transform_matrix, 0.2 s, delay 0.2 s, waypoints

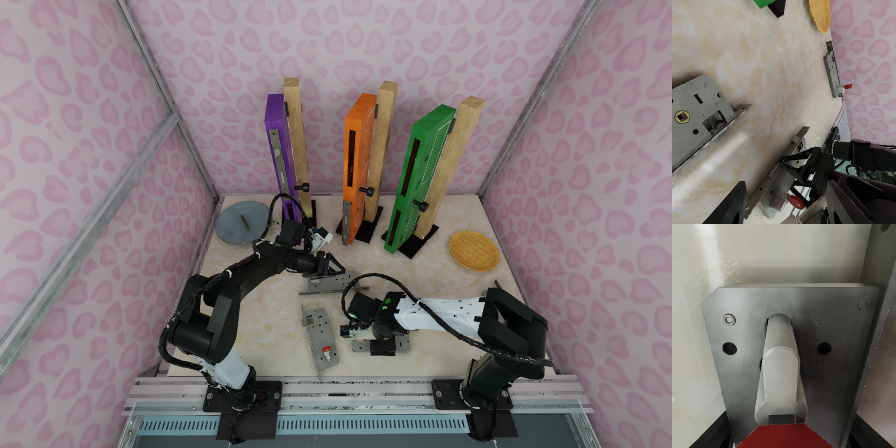R 143 -69 16, 5 0 -100, 100 -2 5, 68. L 301 53 143, 1 -85 -53, -30 -50 81, 50. Camera -111 59 883, 63 0 -78, -1 -100 0
right matrix: 0.017 0.999 0.047 0.143 1.000 -0.017 0.004 -0.069 0.005 0.047 -0.999 0.016; gripper: 0.068
left matrix: 0.955 -0.295 0.009 0.301 -0.148 -0.505 -0.851 0.053 0.256 0.811 -0.526 0.143; gripper: 0.050

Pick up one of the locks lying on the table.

right matrix: -0.281 0.958 0.049 0.143 0.956 0.276 0.097 -0.069 0.079 0.075 -0.994 0.076; gripper: 0.027
left matrix: 0.953 -0.193 -0.235 0.260 -0.298 -0.435 -0.849 0.003 0.061 0.879 -0.472 0.143
